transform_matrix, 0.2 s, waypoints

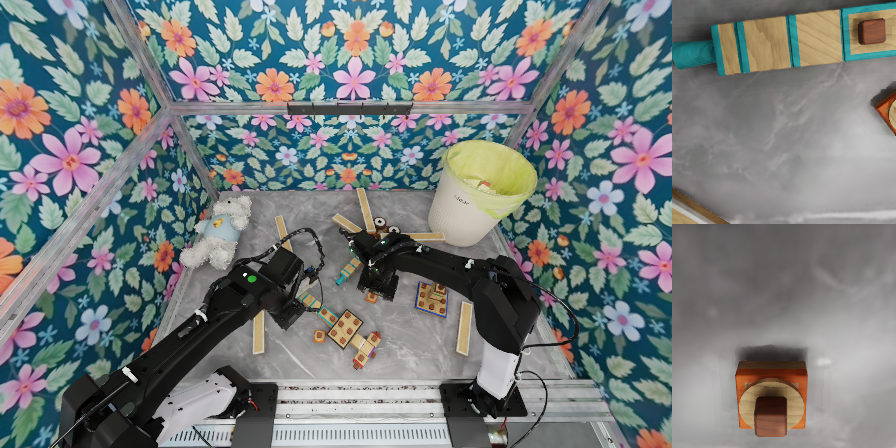R 265 -59 64, -2 2 -100, -36 -93 -1, 58. L 196 181 136, 21 -13 -97, -72 -69 -6, 58. Camera -46 62 799, 62 0 -78, 0 -100 0
right matrix: 0.932 -0.361 -0.019 0.265 -0.361 -0.932 0.023 -0.059 -0.026 -0.014 -1.000 0.064; gripper: 0.058
left matrix: 0.661 -0.721 0.207 0.196 -0.711 -0.691 -0.135 0.181 0.240 -0.058 -0.969 0.136; gripper: 0.058

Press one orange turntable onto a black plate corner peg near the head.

right matrix: 0.928 -0.371 -0.038 0.267 -0.369 -0.928 0.048 -0.051 -0.053 -0.030 -0.998 0.030
left matrix: 0.661 -0.721 0.207 0.196 -0.711 -0.690 -0.133 0.181 0.239 -0.059 -0.969 0.136; gripper: 0.059
